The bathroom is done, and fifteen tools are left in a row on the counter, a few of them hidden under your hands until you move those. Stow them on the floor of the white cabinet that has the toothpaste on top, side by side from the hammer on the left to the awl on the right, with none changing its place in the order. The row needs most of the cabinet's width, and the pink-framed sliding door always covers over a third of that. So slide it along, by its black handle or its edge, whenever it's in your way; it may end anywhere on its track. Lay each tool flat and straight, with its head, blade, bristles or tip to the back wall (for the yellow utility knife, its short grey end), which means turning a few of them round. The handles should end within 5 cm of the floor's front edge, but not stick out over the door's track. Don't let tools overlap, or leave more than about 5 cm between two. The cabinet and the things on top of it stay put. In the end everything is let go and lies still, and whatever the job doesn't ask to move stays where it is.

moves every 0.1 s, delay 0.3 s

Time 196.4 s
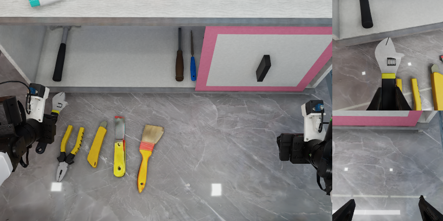C565 R584692317500582557600500500092 L419699338514576564598499480020

L507499542502489501490
L507499542502489501490
L508499541502489501490
L508500541501489501490
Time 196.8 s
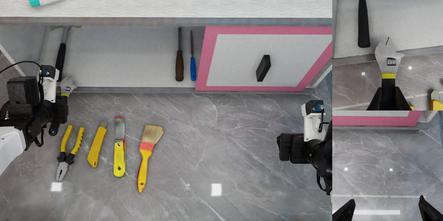C565 R584692317500582557600500500092 L424699351510575565599498487020

L508501540501489502490
L507502540501488502490
L506505538499488502490
L504507536498489502490
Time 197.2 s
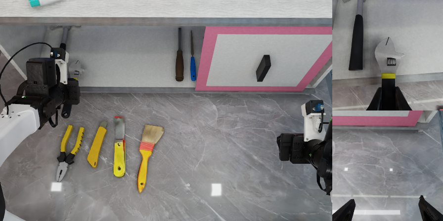C565 R584692317500582557600500500092 L431697367506574567600498494020

L503508536498490502490
L500508534497492503490
L499509533497494503490
L496511530497495503490
